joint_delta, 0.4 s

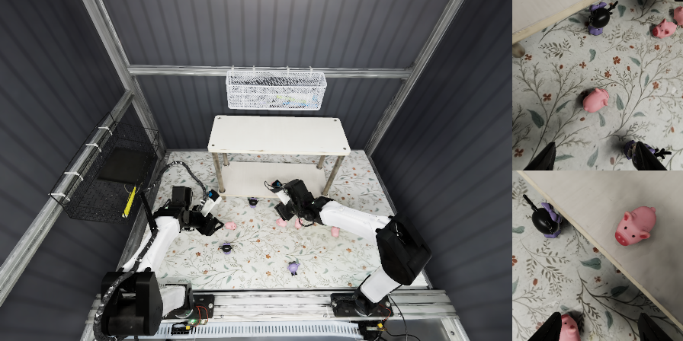R joints 38 95 60 -15 6 -9, 351 -54 96, 55 31 -78, 64 -75 16, 64. L joints -1 71 46 -41 32 32, 268 215 112, 34 -53 -78, -66 -72 21, 66. Camera -118 70 885, 64 -1 -77, -1 -100 1

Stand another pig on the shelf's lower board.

R549584604429420440499 L480435520414346377501
